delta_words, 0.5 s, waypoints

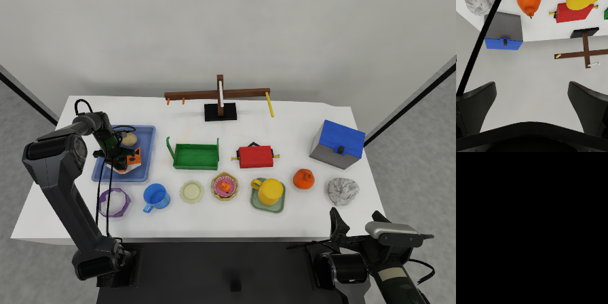R 317 536 107, 2 45 89, -100 -7 6, 99. L -400 801 347, 1 96 -27, -100 0 -5, 24. Camera 859, 2 89 46, 100 -2 0

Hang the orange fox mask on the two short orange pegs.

L right 60 up 112 away 25 tipaway 16 cw 5 tipright 7 close 24
